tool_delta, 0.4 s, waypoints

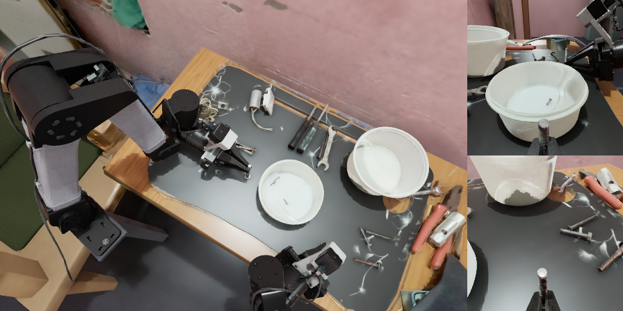R 191 592 7, 75 34 57, 61 -3 -79, 5. L 26 558 181, 84 10 -53, -54 -1 -84, 6. Camera 619, 0 94 35, 100 0 0

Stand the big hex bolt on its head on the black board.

R508494498503501503495 L507504497499502502494
